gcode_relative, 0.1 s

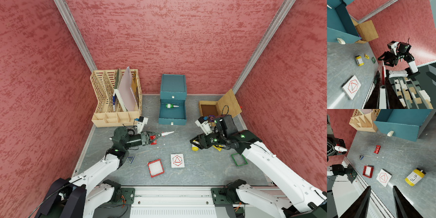R 227 -112 190, 24 66 -71, 49 -71 -50, 45. L 240 77 223, 24 -97 -3, -40 -12 91, 13. Camera -47 59 799, 63 -1 -78, 0 -100 1

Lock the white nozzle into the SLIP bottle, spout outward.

T1 G91 G1 X-2.0 Y2.7 Z8.2 A2.4 B-1.9 C2.6 S44.0
T2 G91 G1 X-3.8 Y-2.9 Z1.2 A0.1 B-3.6 C-0.6 S0.0
